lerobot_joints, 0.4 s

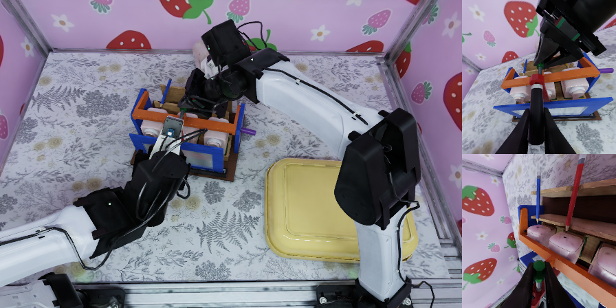R joints 36 124 109 -38 -26 56, 410 81 165, 19 69 -70, -11 -69 -71, 15. L joints -52 75 36 4 -43 -8, 302 110 163, 90 -5 -42, -17 -95 -27, 18. Camera 0 -3 696, 47 -3 -88, -2 -100 3
{"right_j1.pos": 35.5, "right_j2.pos": 124.0, "right_j3.pos": 109.5, "right_j4.pos": -37.6, "right_j5.pos": -26.5, "right_j6.pos": 55.7, "right_grip.pos": 16, "left_j1.pos": -51.9, "left_j2.pos": 74.9, "left_j3.pos": 36.3, "left_j4.pos": 4.0, "left_j5.pos": -43.4, "left_j6.pos": -7.7, "left_grip.pos": 20}

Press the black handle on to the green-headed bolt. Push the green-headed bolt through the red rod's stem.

{"right_j1.pos": 36.3, "right_j2.pos": 121.9, "right_j3.pos": 107.9, "right_j4.pos": -37.8, "right_j5.pos": -26.5, "right_j6.pos": 55.3, "right_grip.pos": 0, "left_j1.pos": -51.9, "left_j2.pos": 74.9, "left_j3.pos": 36.3, "left_j4.pos": 4.0, "left_j5.pos": -43.2, "left_j6.pos": -7.6, "left_grip.pos": 0}
